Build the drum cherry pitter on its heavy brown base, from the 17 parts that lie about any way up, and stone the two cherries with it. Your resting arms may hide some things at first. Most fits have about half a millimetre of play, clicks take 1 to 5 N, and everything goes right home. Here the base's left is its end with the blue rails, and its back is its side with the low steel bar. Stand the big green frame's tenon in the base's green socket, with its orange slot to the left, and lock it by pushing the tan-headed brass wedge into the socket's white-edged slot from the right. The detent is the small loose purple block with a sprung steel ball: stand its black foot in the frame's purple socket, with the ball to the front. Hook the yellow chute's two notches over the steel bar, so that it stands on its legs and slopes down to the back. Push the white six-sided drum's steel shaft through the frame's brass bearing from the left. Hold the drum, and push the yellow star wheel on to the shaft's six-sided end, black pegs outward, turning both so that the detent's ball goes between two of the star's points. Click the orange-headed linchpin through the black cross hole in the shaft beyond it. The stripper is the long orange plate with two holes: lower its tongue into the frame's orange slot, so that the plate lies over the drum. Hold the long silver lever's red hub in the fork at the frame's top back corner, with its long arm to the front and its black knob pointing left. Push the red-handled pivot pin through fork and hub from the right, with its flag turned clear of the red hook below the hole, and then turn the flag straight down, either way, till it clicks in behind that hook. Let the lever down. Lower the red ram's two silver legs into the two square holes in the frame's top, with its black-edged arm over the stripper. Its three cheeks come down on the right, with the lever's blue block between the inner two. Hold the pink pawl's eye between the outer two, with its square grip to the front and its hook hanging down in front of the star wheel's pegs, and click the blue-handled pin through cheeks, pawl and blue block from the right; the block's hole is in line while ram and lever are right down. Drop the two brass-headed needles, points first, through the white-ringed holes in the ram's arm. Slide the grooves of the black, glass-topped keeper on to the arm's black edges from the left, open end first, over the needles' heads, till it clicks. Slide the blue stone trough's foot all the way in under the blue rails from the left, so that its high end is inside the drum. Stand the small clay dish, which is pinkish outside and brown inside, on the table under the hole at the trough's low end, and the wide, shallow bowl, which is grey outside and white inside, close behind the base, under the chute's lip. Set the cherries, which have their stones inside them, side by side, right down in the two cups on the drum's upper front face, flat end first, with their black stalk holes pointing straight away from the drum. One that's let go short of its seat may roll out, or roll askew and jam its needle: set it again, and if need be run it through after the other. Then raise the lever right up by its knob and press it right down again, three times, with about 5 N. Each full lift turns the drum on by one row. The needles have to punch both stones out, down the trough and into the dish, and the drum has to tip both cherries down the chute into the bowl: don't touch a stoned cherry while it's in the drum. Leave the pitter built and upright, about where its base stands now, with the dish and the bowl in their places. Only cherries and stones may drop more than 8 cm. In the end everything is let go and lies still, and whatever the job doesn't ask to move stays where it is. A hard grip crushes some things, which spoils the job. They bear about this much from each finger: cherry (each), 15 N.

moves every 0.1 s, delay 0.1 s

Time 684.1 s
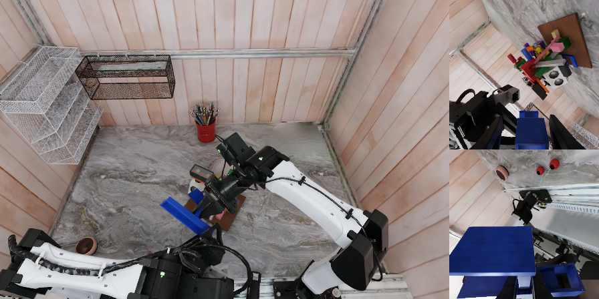C551 R484651317423553464563559450013 L491656309524545586428567485050

L496502502
L495502502
L495503502
L495502502
L496502502
L496502502
L496502502
L495502502
L496502502
L496502502
L497502502
L497502502
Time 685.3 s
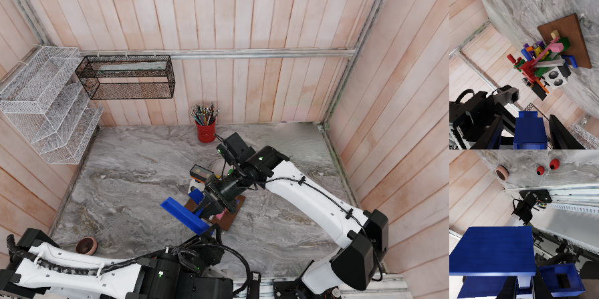C551 R484651317423553464563559450013 L491656309525546585428567485050

L497502502
L497502502
L497502502
L497501502
L497501502
L497501501
L498501501
L498501501
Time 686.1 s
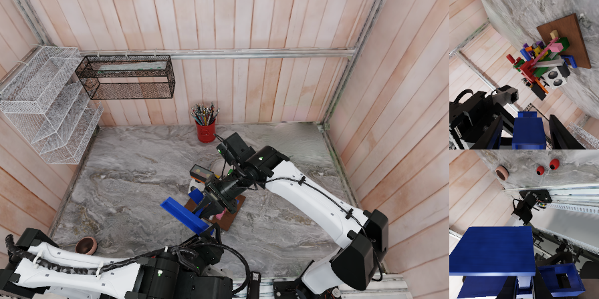C551 R484651317423553464563559450013 L491656309525547585428567484050

L498501501
L498501501
L498501501
L498501501
L498501501
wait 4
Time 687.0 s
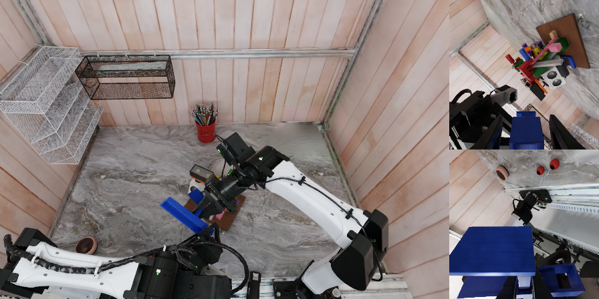C551 R484651317423553464563559450013 L490656309525547585428567484050

L500500500500499500464
L500500500500499500464
L500500500500499500480
L500500500500499500485
